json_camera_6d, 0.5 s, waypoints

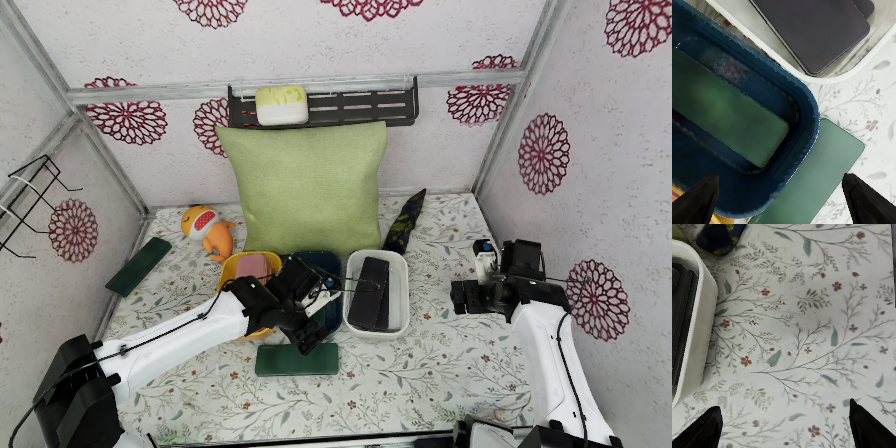R 308 159 742, -1 19 98, 100 -6 3, 85. L -60 221 750, 30 39 87, 57 66 -49, 86. Camera 832, -3 -65 -76
{"right": {"position": [0.308, 0.159, 0.742], "rotation": [-0.061, -0.981, 0.186, 0.998, -0.058, 0.026], "gripper": 0.085}, "left": {"position": [-0.060, 0.221, 0.750], "rotation": [0.769, -0.639, 0.027, 0.567, 0.661, -0.492], "gripper": 0.086}}

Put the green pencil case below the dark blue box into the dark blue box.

{"right": {"position": [0.308, 0.159, 0.742], "rotation": [-0.061, -0.980, 0.187, 0.998, -0.058, 0.026], "gripper": 0.086}, "left": {"position": [-0.134, 0.275, 0.734], "rotation": [0.949, -0.187, -0.253, 0.025, 0.845, -0.535], "gripper": 0.086}}
